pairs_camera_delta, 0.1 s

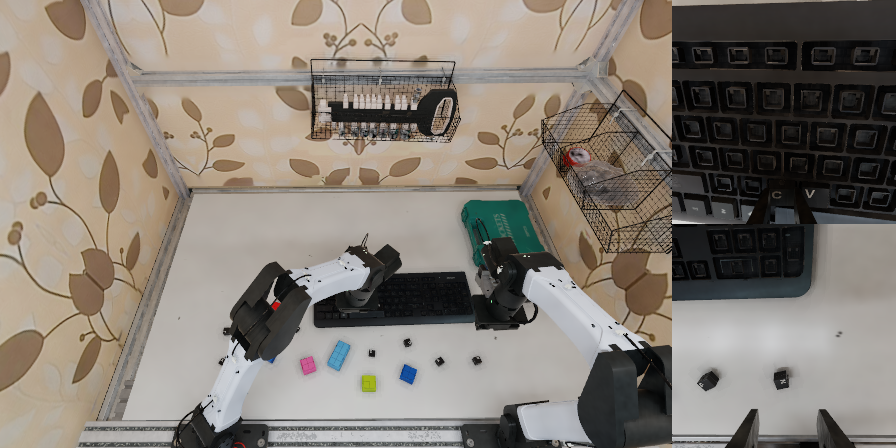R 346 233 836, 1 63 77, 100 0 -1, 36. L 41 215 954, -11 49 86, 99 3 11, 14. Camera 905, -1 -63 -78

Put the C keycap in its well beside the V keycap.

R: position x=+0 y=+0 z=+0 grip=+1 | L: position x=+0 y=+0 z=+2 rotation rx=-5.5 ry=+5.7 rz=-3.2 grip=-7
